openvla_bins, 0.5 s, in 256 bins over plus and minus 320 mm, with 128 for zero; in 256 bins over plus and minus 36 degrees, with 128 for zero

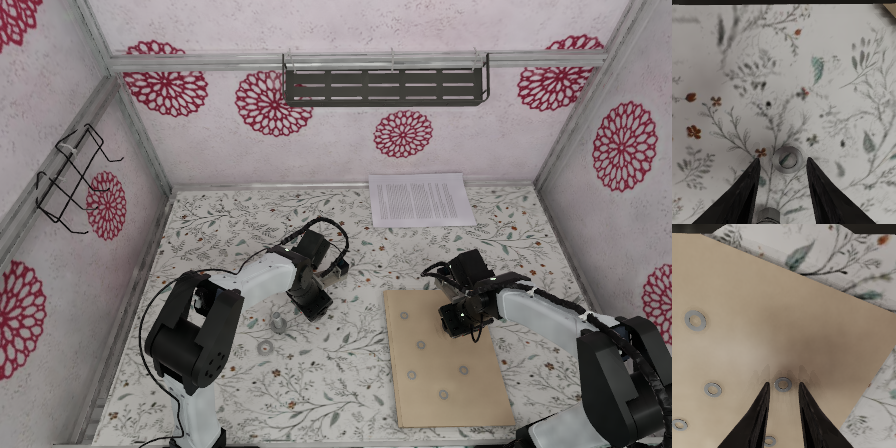R 266 232 907, -11 47 88, 94 -24 25, 30. L -48 196 946, 20 50 85, 63 59 -50, 49. Camera 882, -1 -64 -77

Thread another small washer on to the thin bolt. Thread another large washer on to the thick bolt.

128 128 128 128 128 128 84 128 128 128 128 128 128 133
